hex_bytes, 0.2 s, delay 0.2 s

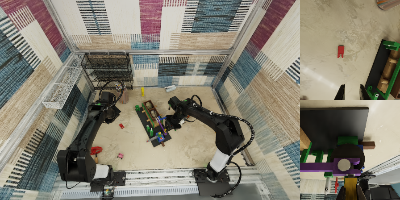R 104 761 364, -47 85 -23, 43 -1 -90, 15. L -226 701 427, 3 92 39, 68 -30 67, 20. Camera 889, 0 78 63, 100 0 0

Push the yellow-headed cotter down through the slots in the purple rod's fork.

800800800800800800FFF800800800800800800C85
